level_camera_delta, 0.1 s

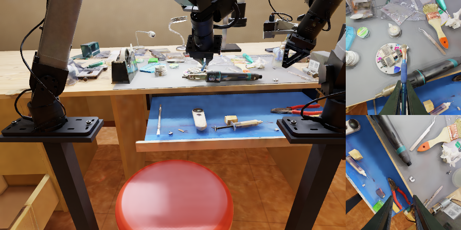R 344 190 673, -25 92 29, 47 -15 87, 39. L 100 197 721, 15 80 58, 97 0 -26, 13. Camera 270, -2 48 88, 100 3 0

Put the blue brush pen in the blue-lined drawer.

R473495559499544510499 L465483432504485494487
